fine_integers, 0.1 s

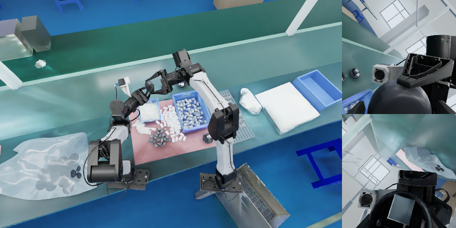R 358 143 265, -20 91 -36, -62 -40 -68, 60. L 354 149 261, 77 -63 15, -45 -36 82, 78. Camera -151 32 940, 48 1 -88, 7 -100 2
35766,14342,26494,-19232,5395,6361,5999,35421,14932,26096,15217,2193,12089,7804

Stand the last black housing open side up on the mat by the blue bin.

36354,11920,26282,-19641,5301,5938,4854,33900,18416,26457,15053,2218,12091,7798
